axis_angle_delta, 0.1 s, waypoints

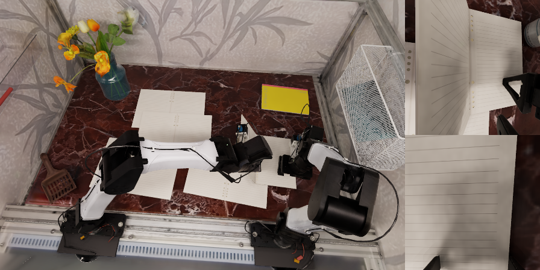R 228 -350 16, 18 4 -98, -9 -99 -6, 64. L 216 -192 108, 43 -40 -81, -8 -91 41, 52. Camera -162 -43 860, 53 2 -85, 6 -100 2

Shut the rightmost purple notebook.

right position: -0.5 0.9 -0.6; rotation: 0.89 0.31 0.33 3.3; gripper: 6.4
left position: 1.7 2.2 1.1; rotation: -0.95 -0.31 0.06 4.7; gripper: 4.0
